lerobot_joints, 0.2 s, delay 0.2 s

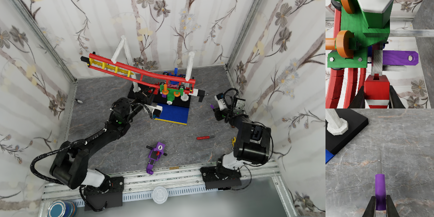R joints -22 86 37 -1 -29 -30, 351 -358 65, 69 24 -69, 33 -95 0, 15. L joints -35 86 48 39 13 89, 364 6 292, 67 -74 1, 2 1 -100, 32. Camera -129 -4 961, 50 -3 -86, -10 -99 -2
{"right_j1.pos": -21.6, "right_j2.pos": 85.8, "right_j3.pos": 36.9, "right_j4.pos": -0.6, "right_j5.pos": -28.7, "right_j6.pos": -29.5, "right_grip.pos": 15, "left_j1.pos": -34.5, "left_j2.pos": 85.7, "left_j3.pos": 48.4, "left_j4.pos": 38.8, "left_j5.pos": 13.4, "left_j6.pos": 89.1, "left_grip.pos": 33}

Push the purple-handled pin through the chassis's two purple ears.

{"right_j1.pos": -21.6, "right_j2.pos": 85.8, "right_j3.pos": 36.9, "right_j4.pos": -0.6, "right_j5.pos": -28.7, "right_j6.pos": -29.5, "right_grip.pos": 1, "left_j1.pos": -34.0, "left_j2.pos": 88.0, "left_j3.pos": 50.7, "left_j4.pos": 39.2, "left_j5.pos": 13.5, "left_j6.pos": 89.2, "left_grip.pos": 17}
